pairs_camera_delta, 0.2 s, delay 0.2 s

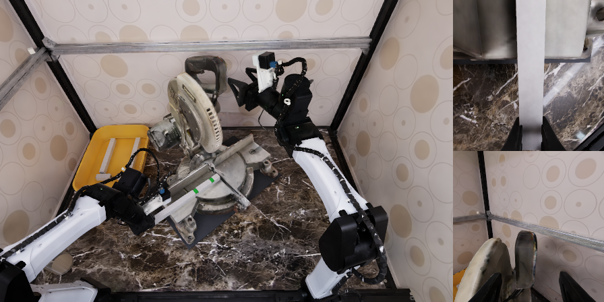R 40 -203 699, -65 -65 39, 75 -52 41, 61. L -248 230 817, 20 50 84, 64 58 -50, 20. Camera 882, -1 -64 -77

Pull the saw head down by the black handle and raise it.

R: position x=-49 y=-40 z=+29 rotation rx=-0.8 ry=-0.7 rz=+0.7 grip=+1 | L: position x=+0 y=+0 z=+0 grip=-20
